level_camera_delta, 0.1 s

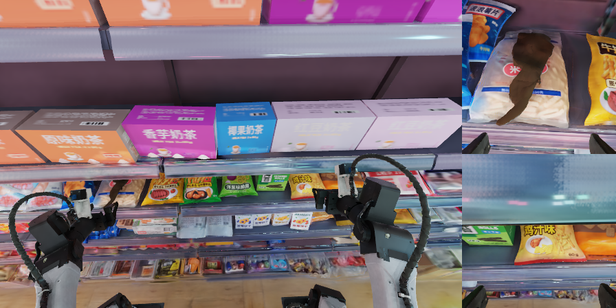R 318 527 335, -3 56 83, 100 0 4, 93. L -452 610 325, -4 43 90, 100 -4 6, 85. Camera 731, 0 73 69, 100 0 0

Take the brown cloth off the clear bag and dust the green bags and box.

L489505509508503504499
